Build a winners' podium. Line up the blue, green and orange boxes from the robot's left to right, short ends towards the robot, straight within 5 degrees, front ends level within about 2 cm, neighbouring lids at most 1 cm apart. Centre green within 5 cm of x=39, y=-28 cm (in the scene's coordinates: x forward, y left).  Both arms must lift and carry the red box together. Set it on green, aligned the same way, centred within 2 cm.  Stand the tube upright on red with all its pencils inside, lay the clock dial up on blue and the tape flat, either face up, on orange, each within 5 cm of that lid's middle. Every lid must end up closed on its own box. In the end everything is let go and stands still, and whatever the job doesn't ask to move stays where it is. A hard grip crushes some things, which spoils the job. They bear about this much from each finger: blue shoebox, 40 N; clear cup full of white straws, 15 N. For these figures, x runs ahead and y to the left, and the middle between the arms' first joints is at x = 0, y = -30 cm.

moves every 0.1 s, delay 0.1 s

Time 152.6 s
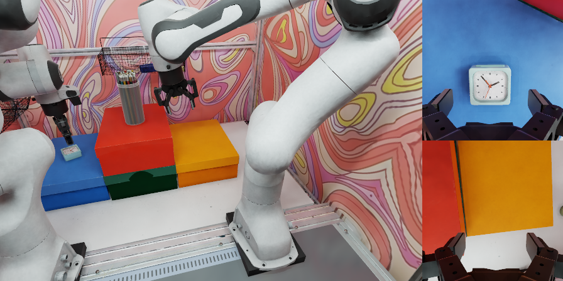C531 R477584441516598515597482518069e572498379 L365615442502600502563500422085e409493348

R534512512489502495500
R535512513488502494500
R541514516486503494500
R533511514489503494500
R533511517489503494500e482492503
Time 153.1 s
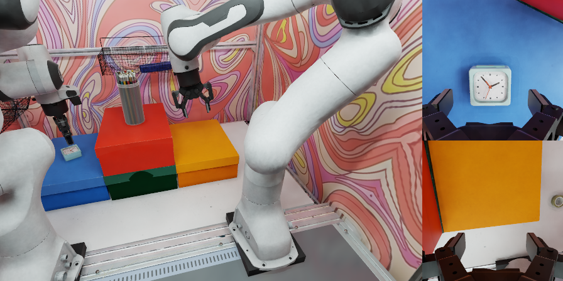C531 R490589446518598498596482520069e573499380 L365615442502600502563500422085e409493349

R534511519488502493500e476489506
R539513522486503491500
R532510520489503492500
R533510522488503491500
R535510522488502491500
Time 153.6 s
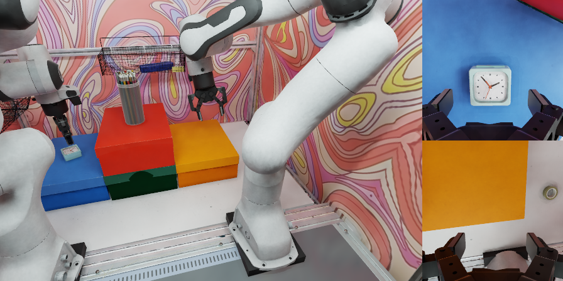C531 R502595451521596484596483521069e571497381 L365615442502600502563500422085e409493349

R539511525486503490500
R532508521489503491500
R534509522488503491500
R536511522487502491500
R541513523486502491500
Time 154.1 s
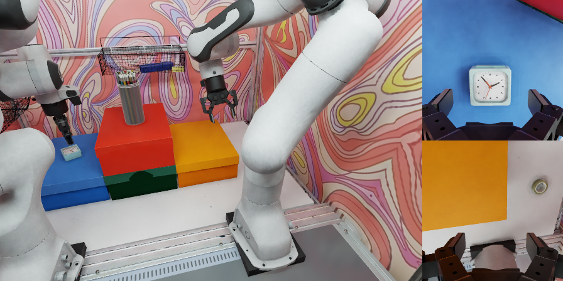C531 R513601456523592469596483522069e563495386 L365615442502600502563500422085e409493349

R532509520489502491500
R532512518490501491500
R532516517490501492500
R535520516489500493500
R537526515490500494500
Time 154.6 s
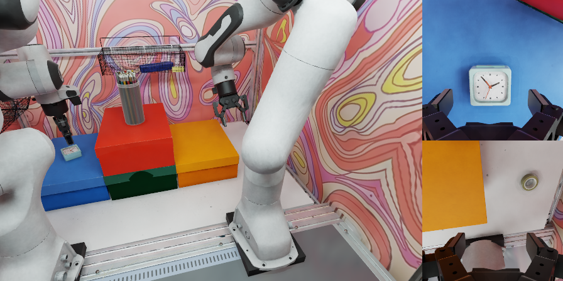C531 R525607460524587456596485522069e551493392 L365615442502600502563500422085e409493349

R537530514492500495500
R536533512493500495500
R535536509495499496500
R535538506496499497500
R535541502496499497500
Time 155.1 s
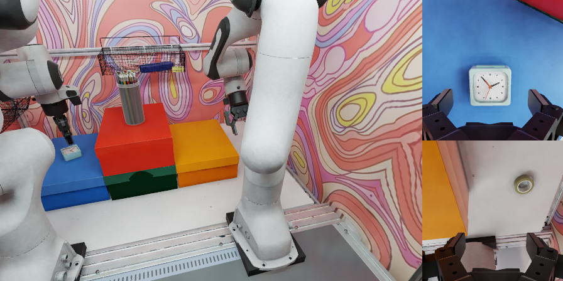C531 R536619462521583448597490523069e535493400 L365615442502600502563500422085e409493349

R529532500497499497500
R529533499497499497500e461515527
R528535498497498499500
R528540497496498500500
R524533497496499499500
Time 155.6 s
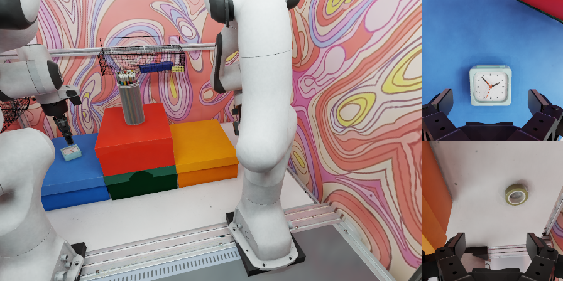C531 R545631461517582446597495523069e523496407 L365615442502600502563500422085e409493349

R525534496496499499500
R523533497496498499500
R521532497497498499500
R520530497497498499500
R517526498497498498500
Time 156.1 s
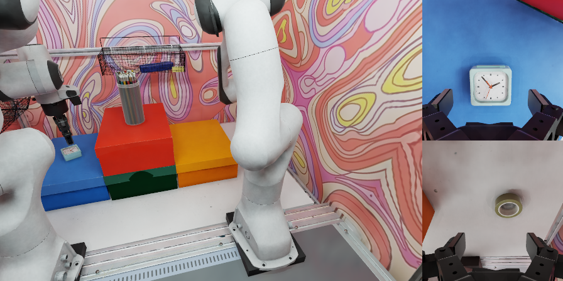C531 R552641459514582444597500523069e517502416 L365615442502600502563500422085e409493349

R513520499497498498500
R511517499497499498500
R509515500497499498500
R509514501497499498500
R509514502498499498500e495513517
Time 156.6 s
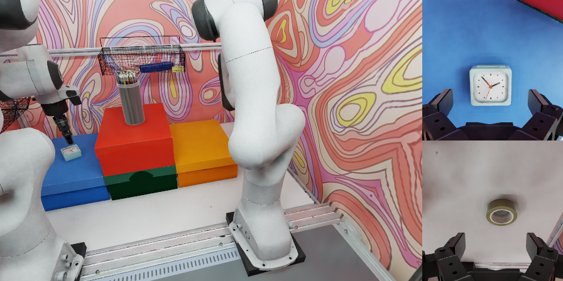C531 R556647457513581443597501524069e515505421 L365615442502600502563500422085e409493349

R510514503498499498500e495513517
R510514503498499498500
R508511503498499498500
R506509504498499498500
R504507504498499498500
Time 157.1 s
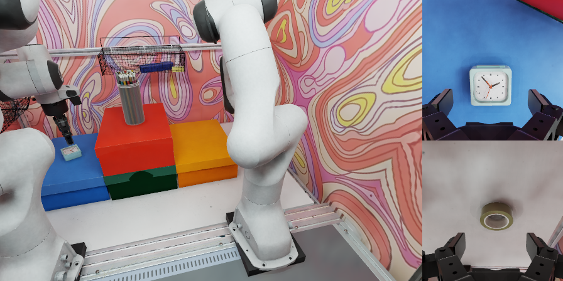C531 R558650457512581443597503524069e515507424 L365615442502600502563500422085e409493349

R503506504498498497500
R503506504498499497500
R503506504498499497500
R503505504498499497500
R503504502498499498500
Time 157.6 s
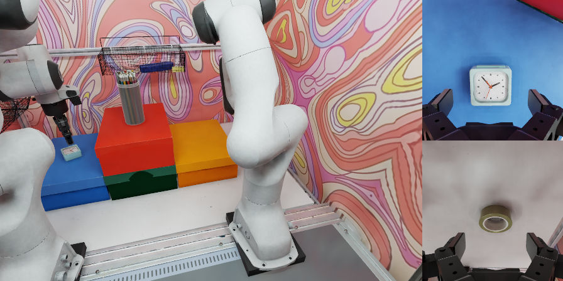C531 R558651457513581443597502525069e515508425 L365615442502600502563500422085e409493349

R502502501
hold
R500498499
R499497499
R498497499
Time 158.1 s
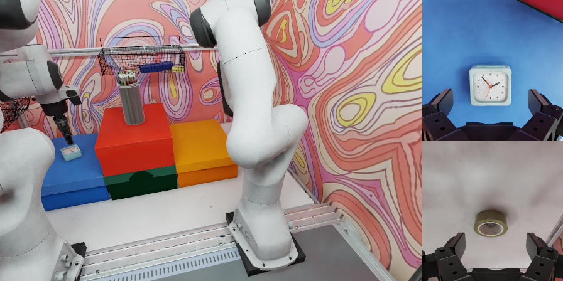C531 R559652458515580442597500526069e513510427 L365615442502600502563500422085e409493349

R498497499
R498497499
R498497499
R498498499
R498498499
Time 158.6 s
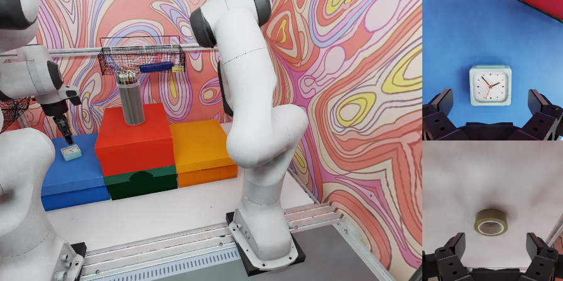C531 R559652458515579441597501525069e513510427 L365615442502600502563500422085e409493349

R498498499
R499498499
hold
hold
R501500498
R501500498
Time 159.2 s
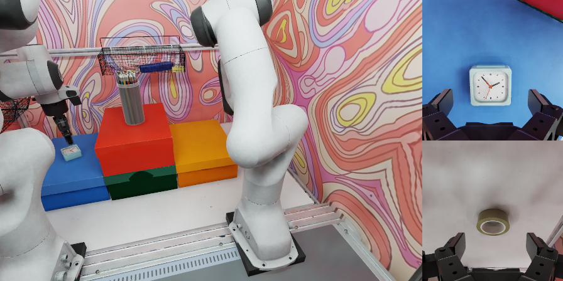C531 R559651458514580441597501525069e513509426 L365615442502600502563500422085e409493349

R501500498
R501500498
hold
hold
hold
hold
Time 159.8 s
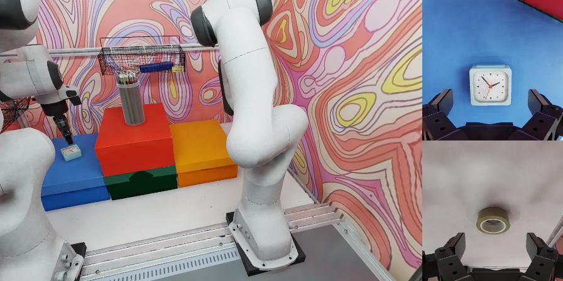C531 R559651457514580441597502525069e513509426 L365615442502600502563500422085e409493349

hold
R499507499
R498513496
R499519494
R500525493
R501523495
R503520497
R503515500500500498460
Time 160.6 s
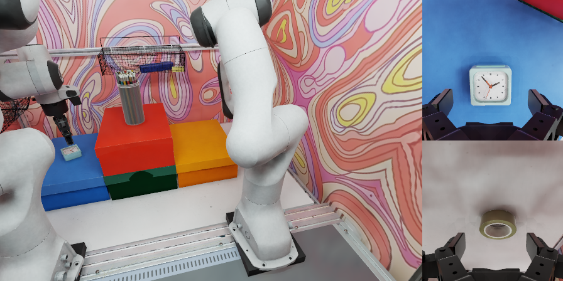C531 R558655455513580441597502525069e513510427 L365615442502600502563500422085e409493349

R503512502501500498460
R502510503501500499460
R501510503501500499463
R501509502500500499473
R501509502500500499478
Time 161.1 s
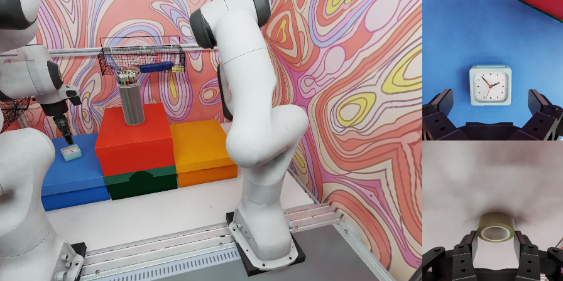C531 R558656455514580442597502525041e513510427 L365615442502600502563500422085e409493349

R501509502500500499478
R501509502500500499478
R501509502
R501509502
R501509502
R501509502
R501509502
R501509502
R501509502
R501509502
R500500505
R500490507
R499479511
R498469513
R497466512
R496467509
R497475505e514485485
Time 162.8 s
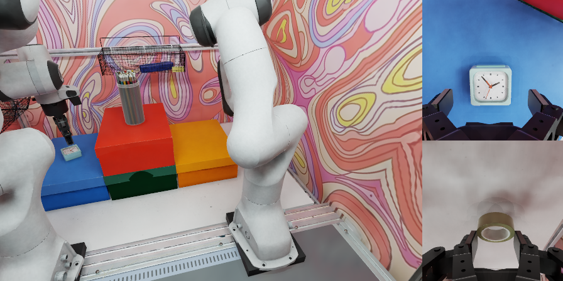C531 R558651458514581442597502526041e513509426 L365615442502600502563500422085e409493349

R498482502e512489489
R499487500
R500490499499502498490
R501491498498502498490
R501491498498502498490
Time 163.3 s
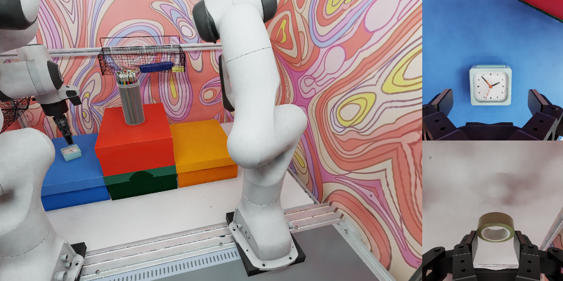C531 R558648459514581443597502526041e515506423 L365615442502600502563500422085e409493348

R500492500
R499494501
R499497502
hold
hold
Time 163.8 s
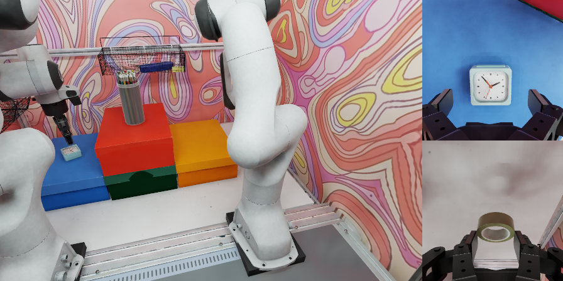C531 R558645459514580442597501524041e517505422 L365615442502600502563500422085e409493348

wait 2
R494495502
R487489504
R471474509499502500490
R457462514499503500490
R447452517499504501490
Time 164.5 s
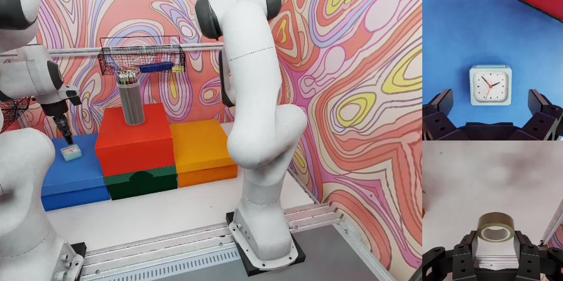C531 R554642460514579440597501523041e517504420 L365615442502600502563500422085e409493348

R443447518499504501490
R442448517499504501490
R442451516500505501490
R445464513500506501490
R447475511501507501490
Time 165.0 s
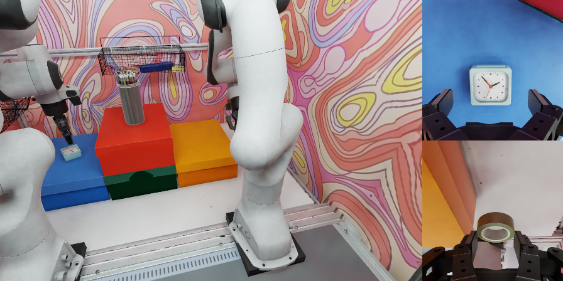C531 R533623467511578438598501518041e520499412 L365615442502600502563500422085e409493348

R449484509501508502490
R463492506500506502490
R462496505500506501490
R458499506501507501490e493503503
R451500508501508501490e490504504
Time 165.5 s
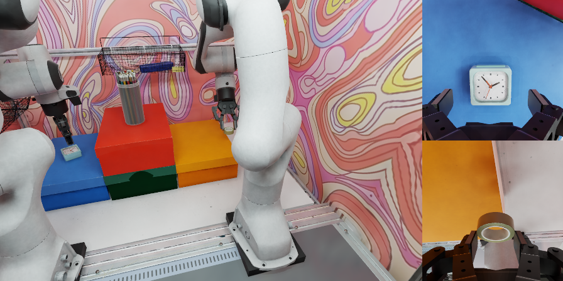C531 R518616470506578438599501511041e519498410 L365615442502600502563500422085e409493348

R461501506501506501490
R461503507501506501490
R459505508500507501490
R453507509500507501490
R463508508500505500490
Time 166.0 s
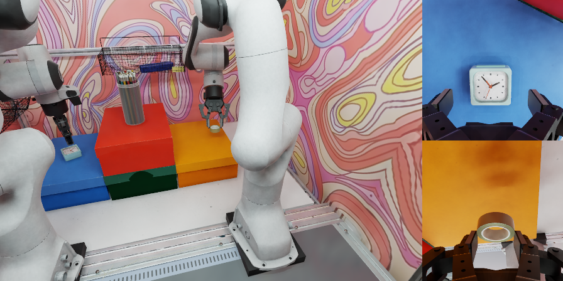C531 R503615471502580440600501503041e517499410 L365615442502600502563500422085e409493348

R464515508500504500490
R464520508500505499490
R472527508500504500490
R480533508
R489533507
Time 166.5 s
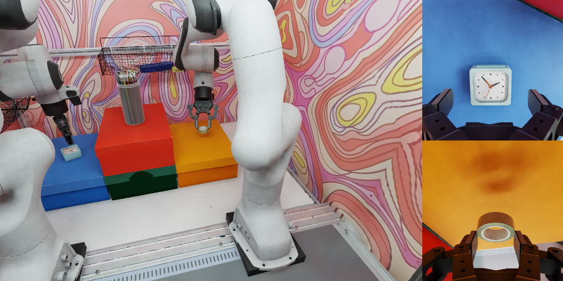C531 R491617472499580439600500498041e512501412 L365615442502600502563500422085e409493348

R493531507
R495526507
R495522507
R495517507
R495514507502500503490
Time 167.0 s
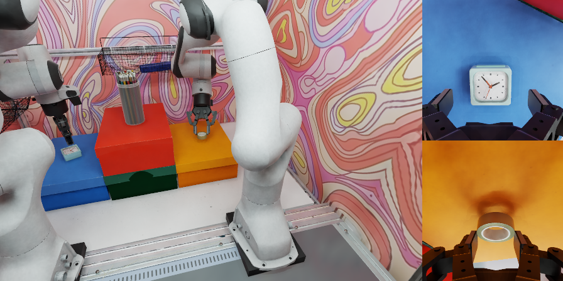C531 R490624472500579439600498497041e508504415 L365615442502600502563500422085e409493348

R495512507502499503529
R495511507502499503529
R495511506501499503528
R495512506501499503520
R496511505501500502511
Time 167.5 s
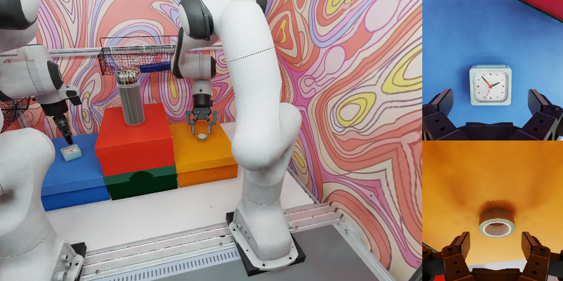C531 R489625473499579439600499497064e508505415 L365615442502600502563500422085e409493348

R498508504
R499504503
hold
R500498501
R501497500
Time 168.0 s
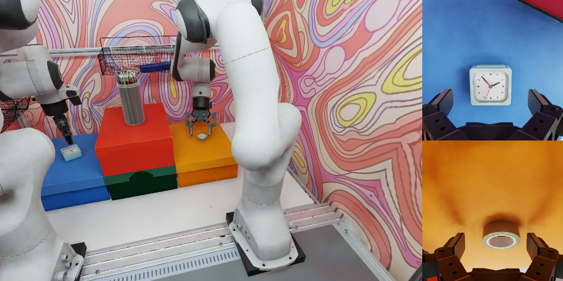C531 R489628474498580440600500497070e506506417 L365615442502600502563500422085e409493348

R501498499
R501498498
R501498498
R500498498
R500498497
R499491497
R499483497
R499469497
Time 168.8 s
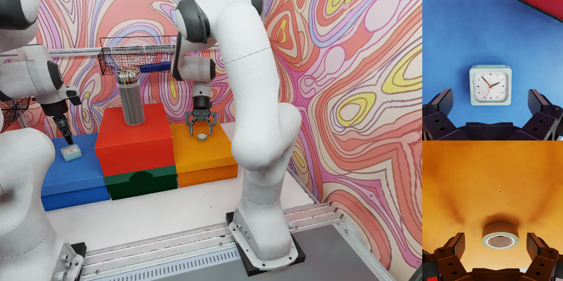C531 R489628475498580440600500497070e506506416 L365615442502600502563500422085e409493348

R500457497
R502457498
R503462497
R504475497
R504487496500500497500
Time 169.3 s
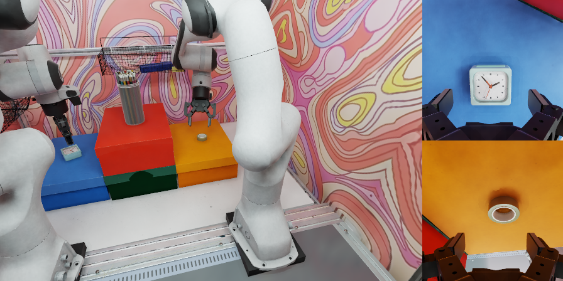C531 R488616475495580440600503497070e510502413 L365615442502600502563500422085e409493348

R505494496499500496500
R505497496499499496500
R505498496499499495500
R505498496499500496500
R503498497500500496500e505498499
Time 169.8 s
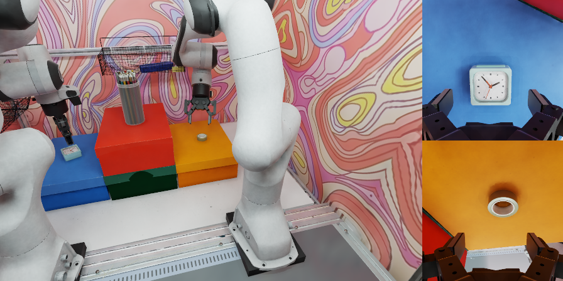C531 R488614475496580440600503497070e511501412 L365615442502600502563500422085e409493348

R502498498
R501498499
R500497500
R500498500
hold
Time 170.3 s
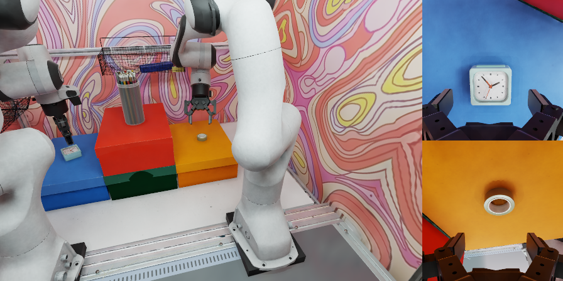C531 R489614474499580440600499498070e512501412 L365615442502600502563500422085e409493348

hold
hold
hold
R500502499
hold
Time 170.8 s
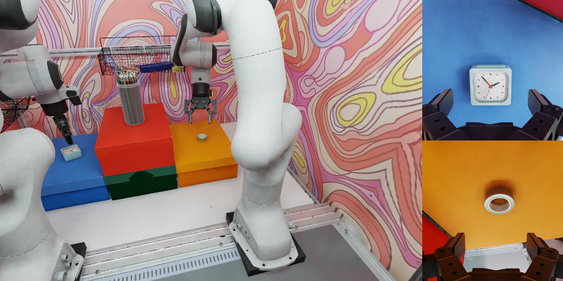C531 R489613474498580440600500497070e513501412 L365615442502600502563500422085e409493348

hold
hold
hold
hold
hold
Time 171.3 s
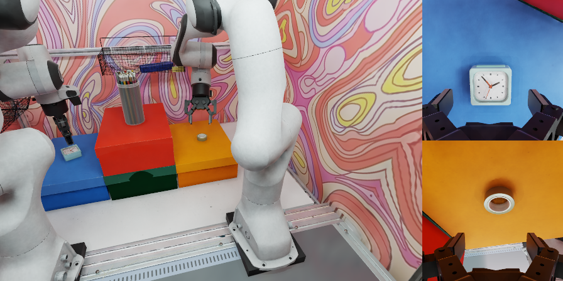C531 R489614474499580440600500497070e513501412 L365615442502600502563500422085e409493348

hold
hold
hold
hold
hold
